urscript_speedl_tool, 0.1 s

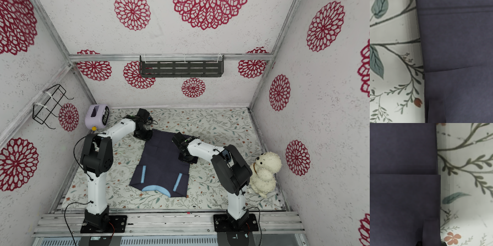R 27 842 444, 6 97 25, 97 1 -26, 12. L -236 825 581, 7 96 26, 96 0 -28, 11. Camera 875, 0 76 65, 100 0 0

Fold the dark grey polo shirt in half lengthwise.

speedl(in_tool([0.000, 0.000, 0.000, 0.00, 0.00, 0.00]), a=5) # right
rq_move(255) # right
speedl(in_tool([0.004, 0.002, -0.003, 0.00, 0.03, -0.02]), a=5) # left
rq_move(255) # left
